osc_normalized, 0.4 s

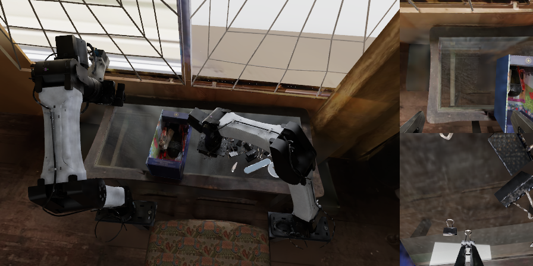R 234 19 42, -1 1 -100, -19 -98 -1, 7. L 279 355 310, 48 1 -88, -1 -100 -2, 95. Camera -141 46 867, 50 3 -87, 8 -100 2

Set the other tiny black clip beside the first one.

[-0.002, -0.002, -0.003, 0.000, 0.000, 0.000, 0.97, 0.000, 0.000, 0.000, 0.000, 0.000, 0.000, -1.00]
